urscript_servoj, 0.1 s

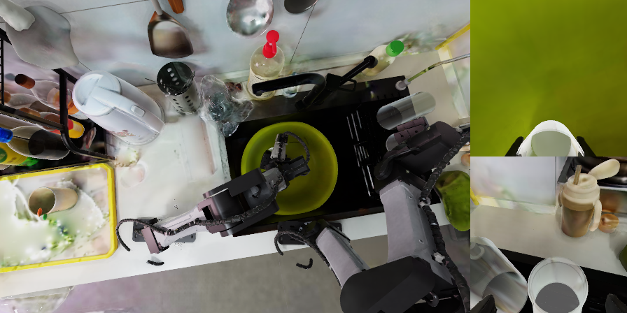R joints -34 78 37 12 27 17, 279 -508 324, 40 -81 -43, -90 -42 -5, 86. L joints -64 144 77 -6 -30 -47, 276 -139 34, 57 -2 -82, -18 -98 -10, 40. Camera 150 -4 873, 13 2 -99, 1 -100 -2
servoj([-0.5883, 1.3606, 0.6498, 0.2077, 0.4653, 0.2957]) # right
rq_move(21) # right
servoj([-1.1121, 2.5127, 1.3526, -0.0966, -0.5193, -0.8236]) # left
rq_move(145) # left

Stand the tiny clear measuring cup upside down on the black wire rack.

servoj([-0.5387, 1.2244, 0.7511, -0.2572, 0.4333, 0.4217]) # right
rq_move(26) # right
servoj([-1.1075, 2.3040, 1.2910, -0.2137, -0.4942, -0.8306]) # left
rq_move(255) # left
